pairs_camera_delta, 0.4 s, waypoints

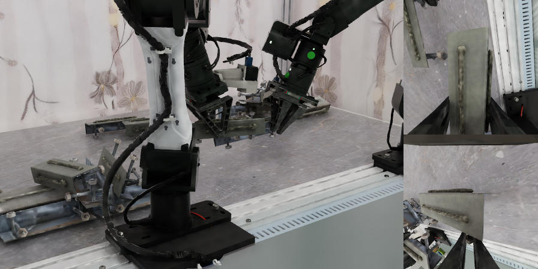R 165 -15 1094, -39 91 12, 88 33 34, 13. L 26 -14 964, 30 88 38, 35 27 -90, 56. Camera 401, 0 -95 -30

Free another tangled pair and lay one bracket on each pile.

R: position x=-13 y=-13 z=-3 rotation rx=+0.4 ry=-1.4 rz=+3.8 grip=-12 | L: position x=+2 y=-4 z=+1 rotation rx=+0.9 ry=+0.2 rz=-0.5 grip=-41
